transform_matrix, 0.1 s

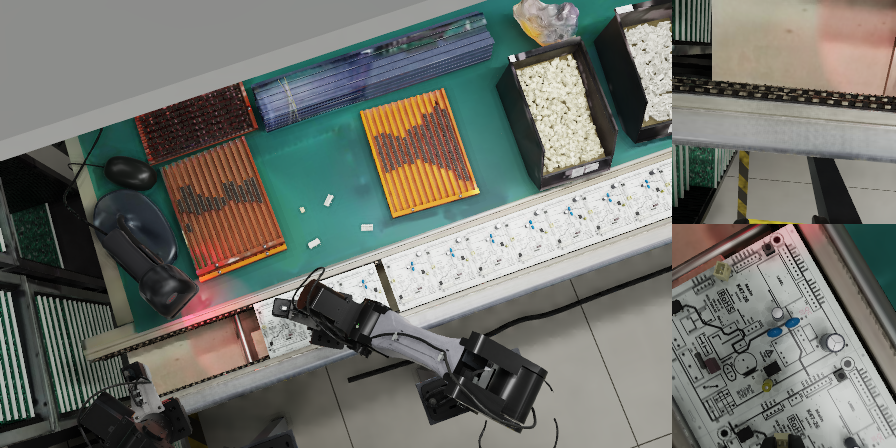R 224 18 29, 21 39 -90, 87 -49 -1, 7. L 142 320 104, 17 2 -99, 10 -100 0, 30. Camera 149 -5 1337, 18 -6 -98, -33 -94 0
right matrix: 0.445 0.869 0.215 0.224 0.778 -0.494 0.388 0.018 0.444 -0.006 -0.896 0.029; gripper: 0.007
left matrix: 0.982 0.095 0.165 0.142 0.093 -0.995 0.018 0.320 0.166 -0.002 -0.986 0.104; gripper: 0.030

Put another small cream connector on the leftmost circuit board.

right matrix: 0.418 0.870 0.261 0.237 0.737 -0.493 0.463 0.027 0.531 -0.001 -0.847 0.035; gripper: 0.002
left matrix: 0.982 0.094 0.164 0.142 0.092 -0.996 0.016 0.320 0.165 -0.001 -0.986 0.104
